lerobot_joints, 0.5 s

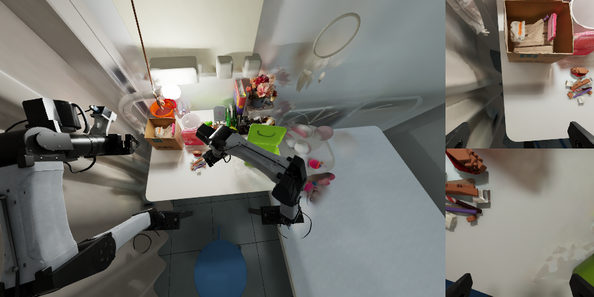R joints 49 118 106 -72 4 16, 284 4 118, 11 4 -99, 54 -84 3, 95. L joints 13 76 97 -83 7 12, 275 352 304, 47 -1 -89, -2 -100 0, 95. Camera 51 2 730, 41 -3 -91, -4 -100 2
{"right_j1.pos": 49.3, "right_j2.pos": 118.3, "right_j3.pos": 106.2, "right_j4.pos": -72.0, "right_j5.pos": 3.8, "right_j6.pos": 16.1, "right_grip.pos": 100, "left_j1.pos": 13.4, "left_j2.pos": 76.4, "left_j3.pos": 96.7, "left_j4.pos": -83.4, "left_j5.pos": 7.0, "left_j6.pos": 12.2, "left_grip.pos": 100}

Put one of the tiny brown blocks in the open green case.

{"right_j1.pos": 53.6, "right_j2.pos": 133.8, "right_j3.pos": 124.5, "right_j4.pos": -79.8, "right_j5.pos": 1.6, "right_j6.pos": 15.8, "right_grip.pos": 100, "left_j1.pos": 13.4, "left_j2.pos": 76.4, "left_j3.pos": 96.7, "left_j4.pos": -83.4, "left_j5.pos": 7.0, "left_j6.pos": 12.2, "left_grip.pos": 100}
